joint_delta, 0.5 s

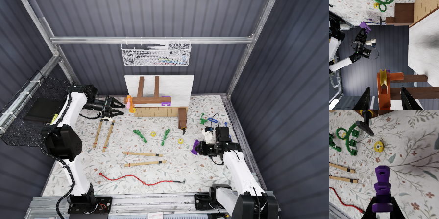R joints -5 60 36 -42 -28 6, 234 -243 109, 40 44 -80, 3 -88 -47, 18. L joints 1 116 114 -92 73 -84, 375 151 288, 0 -95 -31, 100 -1 3, 40. Camera -131 -53 891, 64 -2 -77, -2 -100 0

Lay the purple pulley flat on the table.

R587512548353494676482 L500500500500500500501
